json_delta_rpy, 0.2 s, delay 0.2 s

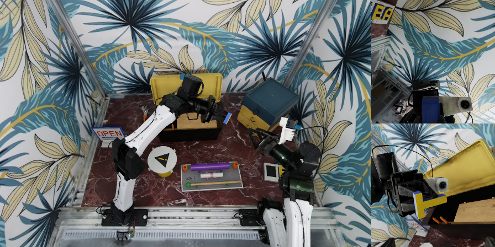R 232 -224 360, 80 60 -3, 43 -61 -66, 77. L 315 -133 345, -19 -94 -30, 51 -35 79, 12. Camera -146 11 974, 56 2 -83, 0 -100 -2

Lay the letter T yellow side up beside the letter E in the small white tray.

{"right": {"position": {"x": 1.3, "y": 0.7, "z": -0.4}, "rotation": {"roll": 0.1, "pitch": 0.0, "yaw": 0.3}}, "left": {"position": {"x": 0.8, "y": 0.0, "z": -0.7}, "rotation": {"roll": 0.0, "pitch": 0.1, "yaw": -0.1}, "grip": 0.07}}
